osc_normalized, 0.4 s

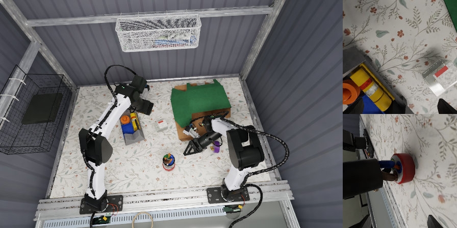R 198 -128 75, -35 79 -50, 31 -41 -86, 61. L 433 87 144, 24 -13 -96, -40 -92 3, 82. Camera -87 -37 962, 51 -2 -86, -7 -100 -1

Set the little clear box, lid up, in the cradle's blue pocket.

[0.000, 0.000, 0.000, 0.000, 0.000, 0.000, -0.29, -0.057, -0.153, -0.063, -0.042, -0.097, -0.419, -0.76]
